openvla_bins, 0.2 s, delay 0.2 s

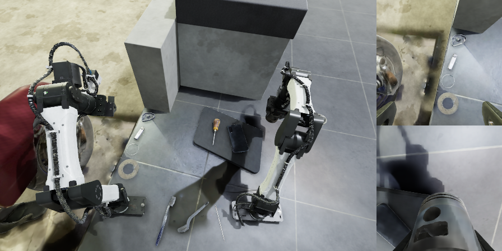R 400 -48 935, 1 51 86, 95 27 -17, 57. L -314 -64 721, 2 2 100, 100 4 -2, 94. Camera 906, -1 -52 -85

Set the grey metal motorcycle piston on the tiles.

142 125 134 128 130 132 121 128 128 128 128 128 128 255
